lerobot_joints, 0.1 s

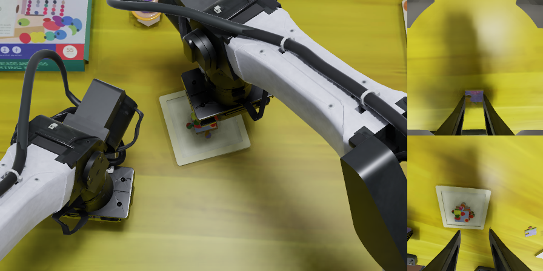R joints 36 110 83 -62 0 16, 294 -17 61, 2 2 -100, 34 -94 -1, 45. L joints -24 79 37 -49 1 -18, 174 151 14, 0 -1 -100, -9 -100 1, 28. Camera 1 0 853, 31 1 -95, 0 -100 -2
{"right_j1.pos": 35.9, "right_j2.pos": 110.1, "right_j3.pos": 83.0, "right_j4.pos": -61.6, "right_j5.pos": 0.4, "right_j6.pos": 15.8, "right_grip.pos": 49, "left_j1.pos": -23.8, "left_j2.pos": 79.1, "left_j3.pos": 37.2, "left_j4.pos": -48.6, "left_j5.pos": 0.8, "left_j6.pos": -18.3, "left_grip.pos": 31}

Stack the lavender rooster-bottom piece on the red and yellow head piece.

{"right_j1.pos": 30.0, "right_j2.pos": 104.3, "right_j3.pos": 77.9, "right_j4.pos": -61.8, "right_j5.pos": -0.3, "right_j6.pos": 2.4, "right_grip.pos": 51, "left_j1.pos": -24.6, "left_j2.pos": 76.8, "left_j3.pos": 40.3, "left_j4.pos": -50.1, "left_j5.pos": 1.2, "left_j6.pos": -20.4, "left_grip.pos": 25}
